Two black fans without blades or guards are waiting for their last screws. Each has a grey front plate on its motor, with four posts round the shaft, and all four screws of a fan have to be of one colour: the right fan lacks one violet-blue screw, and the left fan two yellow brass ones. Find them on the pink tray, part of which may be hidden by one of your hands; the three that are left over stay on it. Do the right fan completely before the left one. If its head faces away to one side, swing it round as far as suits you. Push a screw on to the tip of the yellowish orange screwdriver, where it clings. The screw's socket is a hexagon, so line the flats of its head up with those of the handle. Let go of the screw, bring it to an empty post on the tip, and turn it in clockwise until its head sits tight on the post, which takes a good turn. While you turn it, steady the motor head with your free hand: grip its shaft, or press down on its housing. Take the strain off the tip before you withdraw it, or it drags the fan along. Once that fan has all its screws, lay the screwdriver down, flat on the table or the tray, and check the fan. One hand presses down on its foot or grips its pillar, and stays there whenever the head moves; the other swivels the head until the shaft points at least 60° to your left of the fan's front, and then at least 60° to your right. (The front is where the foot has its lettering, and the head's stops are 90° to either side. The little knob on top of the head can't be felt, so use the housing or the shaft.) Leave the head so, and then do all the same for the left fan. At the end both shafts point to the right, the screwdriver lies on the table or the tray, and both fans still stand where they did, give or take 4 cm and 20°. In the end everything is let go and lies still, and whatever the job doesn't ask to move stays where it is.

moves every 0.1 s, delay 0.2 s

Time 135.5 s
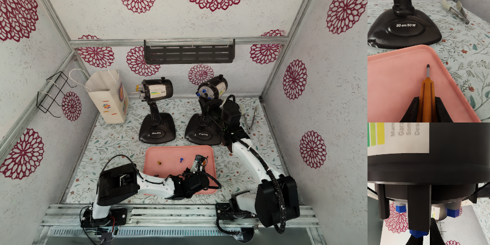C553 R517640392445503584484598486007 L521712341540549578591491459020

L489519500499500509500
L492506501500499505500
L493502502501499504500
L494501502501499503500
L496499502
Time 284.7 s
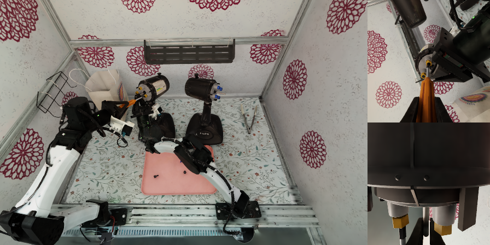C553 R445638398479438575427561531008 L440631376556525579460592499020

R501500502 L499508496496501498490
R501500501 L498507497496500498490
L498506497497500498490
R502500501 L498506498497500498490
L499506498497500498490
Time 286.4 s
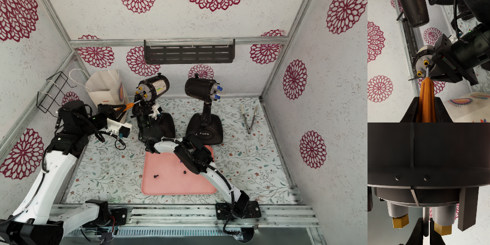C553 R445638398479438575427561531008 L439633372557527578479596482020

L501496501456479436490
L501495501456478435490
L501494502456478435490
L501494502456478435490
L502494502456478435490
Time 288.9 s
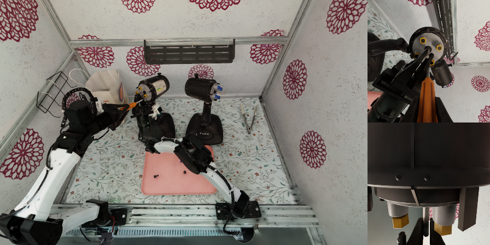C553 R445638398479438575428562531008 L441633375556528578533406509020

L500494499
L500495499
L500496499
L500497499
hold
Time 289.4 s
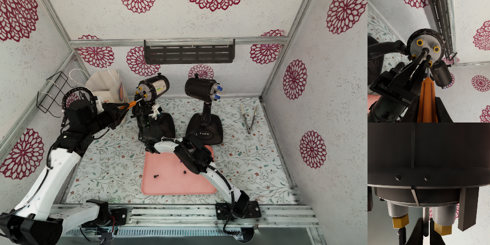C553 R445638398479438575428562531008 L441631375555526579535406507020

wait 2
L499501500
L498502501
L498502501
L500502500
L500502500
L500502500
L500502500
L500502501
L500502501
L500502501
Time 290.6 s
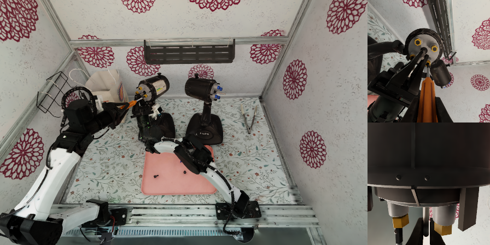C553 R445638398479438575428562531008 L442631375556526579534406506020

L500502501
L500502501
L501502501
L501502501
L501502501
L501501501
hold
L501501501
L500501502
L500501502
L500501502
hold
L501501501
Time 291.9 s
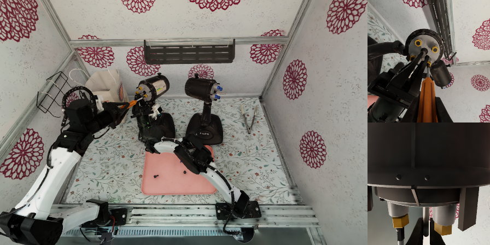C553 R445638398480438575428562531008 L442631376555526579535406506020

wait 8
L502501501
R499500500 L503500502500499501490
L503501502496498497490
L502502502494497493490
R498499499 L501502502487495484490
R497499498501499500494 L501502502482493478490
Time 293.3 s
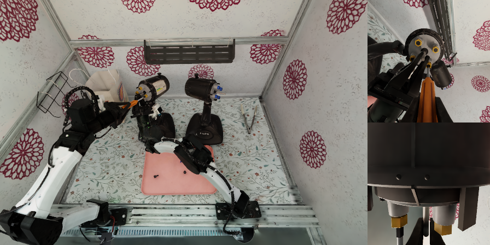C553 R445638398480438576428562531008 L443632376555526579533406507020

R500499501 L500502502490496488490
R503500504500501500494 L500502502499500501490
R502500504 L500501502515507523490
L500500502528512541490
L499501503537515554490
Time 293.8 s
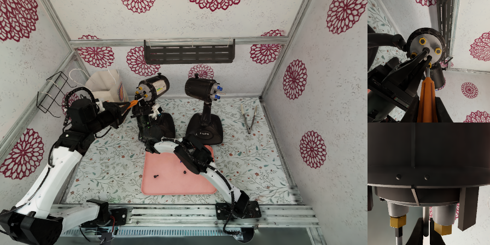C553 R445638398480438576428562531008 L443632376555526579522404516020

L498501503542517560490
L498501503544518563490
L498501503546519565490
L498501503546519566490
L498501503547520566490
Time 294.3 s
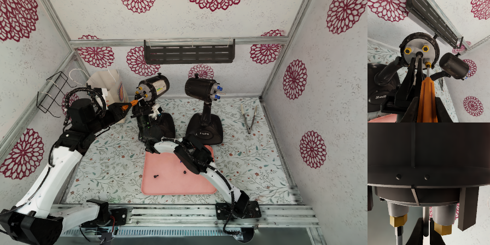C553 R445638398480438576428561531008 L443632376555526580572437471020

L499501503547520566490
L499501503547520565490
L499501503546521565490
L499500503546521565490
L500500502542520560490
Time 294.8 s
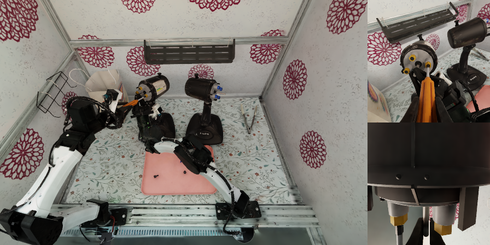C553 R445638398480438576428561531008 L443633376554525580576526440020

L500500502539518555490
L499500502532515545490
L499500502526513537490
L500500502519510526490
L500500502513507519490
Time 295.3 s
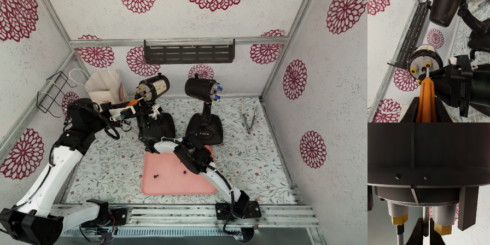C553 R445638398480438576428561532008 L443633377555525580524587457020

L500500502509505512490
L500500501506504508490
L500500501504503505490
L500500501503502504490
L500500501502502503490
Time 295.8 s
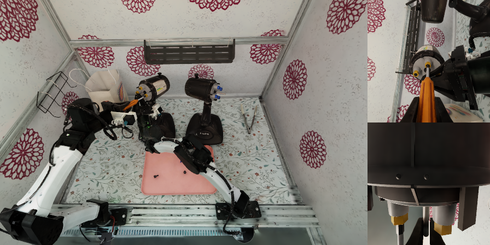C553 R445638398480438576428561532008 L442633377555524580506594467020

L500500501502502503490
L500500501502502503490
hold
hold
hold
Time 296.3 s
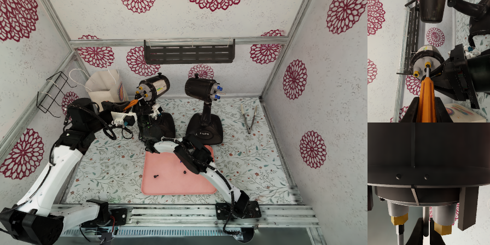C553 R445638398480438576428561532008 L442633377555524580503595469020

hold
L502500500490496485490
L503501500480493470490
L502501500481493471490
L500501500485494478490
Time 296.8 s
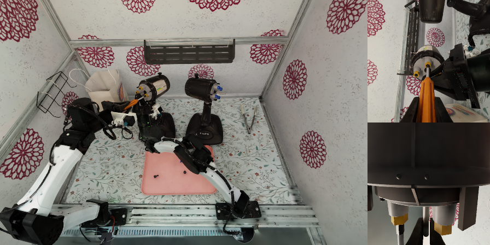C553 R446638398480438576428561532008 L442633378556524580506594467020

L500501498491497486490
L499501496493498490490
L497500493496499493490
L495499491498499496490
L494498489498499496490
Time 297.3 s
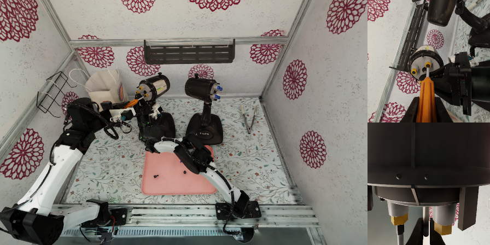C553 R446638398481438576428561532008 L442633378556524579522588458020

L493497488498498496490
L494499489498498496490
L495502491497498497490
L496505493496498497490
L496505494495498497490
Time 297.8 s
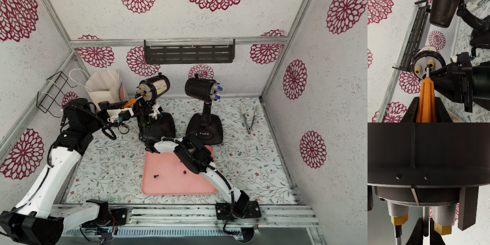C553 R446638398481438576428561532008 L441631376557522579523588459020

L497505494495498496490
L497505494495498496490
L497504494496498496490
L498503496497499497490
L498502498498499498490
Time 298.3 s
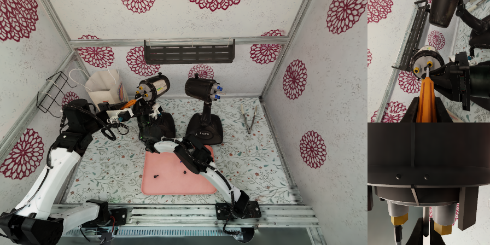C553 R446638398481438576428561532008 L441632375556523579524587458020

hold
hold
hold
hold
hold
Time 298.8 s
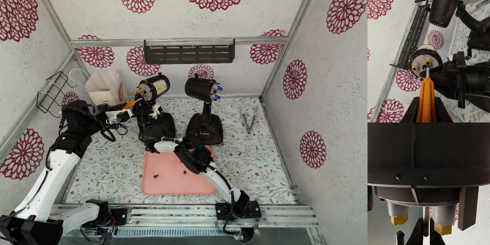C553 R446638398481438576428561532008 L440632374556523579526586456020

R500500499500499500538 L500499500500500500508
R500500499500499500538
R500500500500500500526
R504498500 L498503502
R504498500 L498503503
R504498500 L498503503
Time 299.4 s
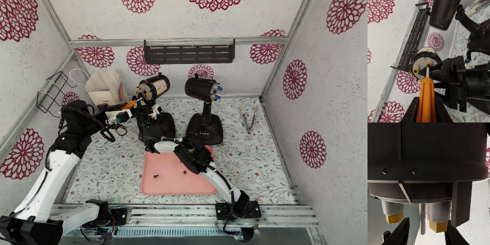C553 R444638398478438576428562530044 L441631374558522579526586457020

R504498500 L496503497498499501500
R504499500 L493504492497500501500
R504498500 L486501482497499501500
R504498500 L479498474497499501500
R505499502 L474502474497496500500
R505499502 L473508479496494498500
R503501503 L475520493494490495500
R500503504 L478525504493487492500
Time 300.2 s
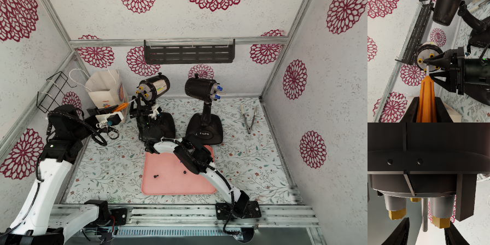C553 R445637397480437575427560531044 L433629368552522582529586458020

R496503501 L481528512493486489500
R494503498 L481526516494484487500
R493504494 L483523518496485485500
R493504490499499498500 L485521519497486483500
R490505482 L488524522497487482500
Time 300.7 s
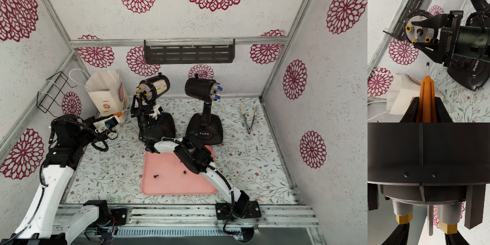C553 R446637398482436575426559532044 L424645369539532586545575452020

R489504475 L491528524495488481500
R487505470501501491500 L493536527494488479500
R488507470502503484500 L493540528493487477500
R495508479505507473507 L490546529492483475500
R501502486509508466507 L488549531491480474500
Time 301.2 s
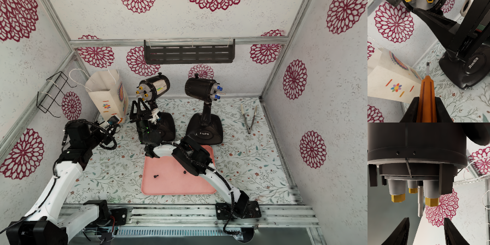C553 R443644393478440577431565531044 L419663375530540587568555452020

R505497489515507461509 L487551532492477473500
R506498491519505458506 L486553532492475472500
R508504494523502456508 L489548528495476474500
R508509494525500455506 L492541526497478476500
R511513494527498456509 L496526521502484482500
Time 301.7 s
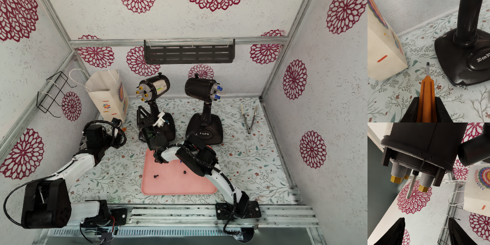C553 R446652390460448575469585542057 L414693384519555582592520466020

R514514494528498457506 L500517517505489487500
R519516496530499458509 L502510512507495493500
R523518499531501459507 L502508509507498496500
R523524506531502459510 L503507506507501498500
R521528512530503459507 L503509502506502499500
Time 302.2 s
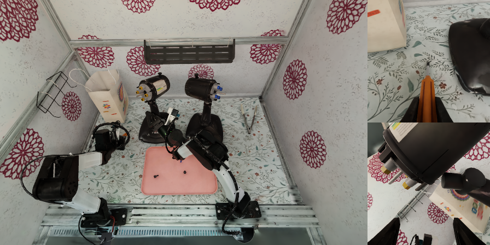C553 R456664394435460565517575564070 L411709388512558580599501485020

R514531518531500459510 L504513498505502500500
R508536523531497459507 L504516495503502500500
R504538525529494463500 L504520493
R501538526526492468500 L503524491
R498530517519493476500 L503528488496503500500
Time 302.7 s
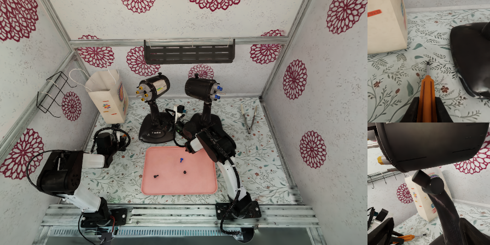C553 R469677405421476556550526582084 L411712389512551585599501485020

R496520510514494484500 L503531486494503500500
R493510502509495491500 L503527487493503500500
R492505500505496495500 L504524488493503500500
R495505500502497497500 L504518489494503500500
R496504501 L504517490494503500500
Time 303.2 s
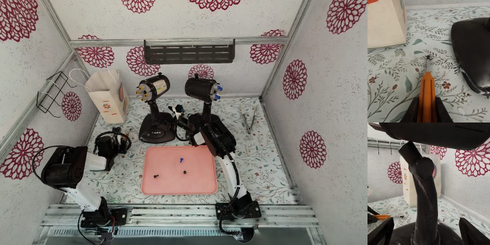C553 R470683410415483549550502587084 L410716388512550586599501486020

R497503502 L504516490494503500500
R497502502 L504516490495503500500
R498503502 L504516490495503500500
R499503501 L504515491495502500500
R499502501 L504511493495502500500
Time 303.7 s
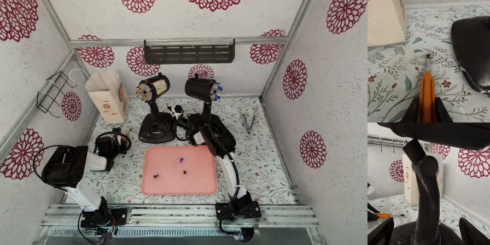C553 R469684410413484547548499588084 L410717387512551585599501486020

L503504497
L503501499
L503500499
L502500499
hold
